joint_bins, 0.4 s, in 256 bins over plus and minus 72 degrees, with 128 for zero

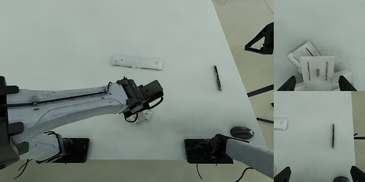R joints -14 77 98 -83 -6 -11, 280 -359 321, 48 -1 -88, -2 -100 0, 95. L joints -63 107 69 -47 -5 -87, 173 8 39, 11 -3 -99, 41 -91 7, 66. Camera 53 -2 564, 36 1 -93, 1 -100 0

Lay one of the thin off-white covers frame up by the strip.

128 128 128 128 128 128 255 128 128 128 128 128 128 178
